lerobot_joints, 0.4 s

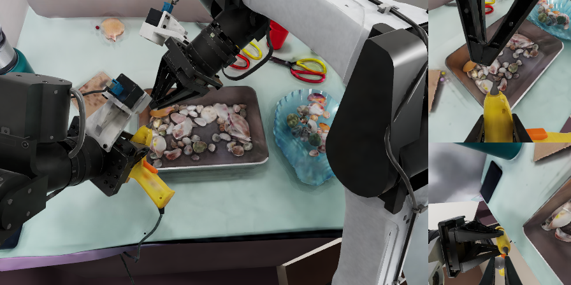R joints 16 121 108 -82 -51 -14, 342 6 177, -26 74 -62, 34 -53 -78, 12. L joints -23 72 41 -15 19 18, 294 49 131, 48 -55 -68, -75 -66 0, 30. Camera 56 -1 558, 47 -15 -87, -17 -98 8
{"right_j1.pos": 16.0, "right_j2.pos": 120.7, "right_j3.pos": 108.0, "right_j4.pos": -81.6, "right_j5.pos": -51.4, "right_j6.pos": -13.7, "right_grip.pos": 13, "left_j1.pos": -22.7, "left_j2.pos": 71.9, "left_j3.pos": 41.0, "left_j4.pos": -15.2, "left_j5.pos": 19.1, "left_j6.pos": 18.3, "left_grip.pos": 32}

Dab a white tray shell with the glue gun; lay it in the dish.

{"right_j1.pos": 16.0, "right_j2.pos": 120.7, "right_j3.pos": 108.1, "right_j4.pos": -82.1, "right_j5.pos": -50.0, "right_j6.pos": -13.5, "right_grip.pos": 10, "left_j1.pos": -22.7, "left_j2.pos": 72.0, "left_j3.pos": 41.0, "left_j4.pos": -11.5, "left_j5.pos": 19.0, "left_j6.pos": 18.4, "left_grip.pos": 21}
